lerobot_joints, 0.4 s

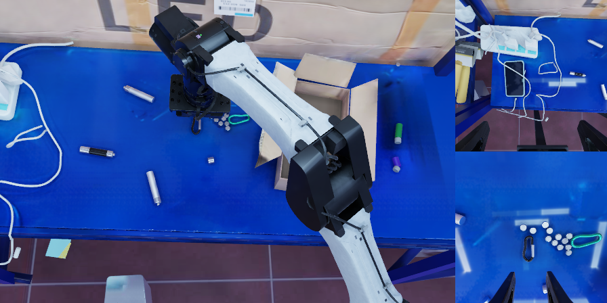R joints 37 138 127 -74 4 39, 399 -24 64, 11 0 -99, -4 -100 -1, 34. L joints 12 77 97 -84 5 11, 274 353 296, 44 0 -90, 0 -100 0, 95. Camera 0 -1 853, 37 -9 -92, -3 -100 8
{"right_j1.pos": 36.9, "right_j2.pos": 137.8, "right_j3.pos": 126.8, "right_j4.pos": -73.7, "right_j5.pos": 3.9, "right_j6.pos": 39.0, "right_grip.pos": 36, "left_j1.pos": 12.5, "left_j2.pos": 77.3, "left_j3.pos": 96.9, "left_j4.pos": -84.1, "left_j5.pos": 5.5, "left_j6.pos": 10.7, "left_grip.pos": 100}

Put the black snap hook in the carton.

{"right_j1.pos": 37.2, "right_j2.pos": 139.2, "right_j3.pos": 125.0, "right_j4.pos": -70.7, "right_j5.pos": 5.2, "right_j6.pos": 40.0, "right_grip.pos": 37, "left_j1.pos": 12.5, "left_j2.pos": 77.3, "left_j3.pos": 96.9, "left_j4.pos": -84.1, "left_j5.pos": 5.5, "left_j6.pos": 10.7, "left_grip.pos": 100}
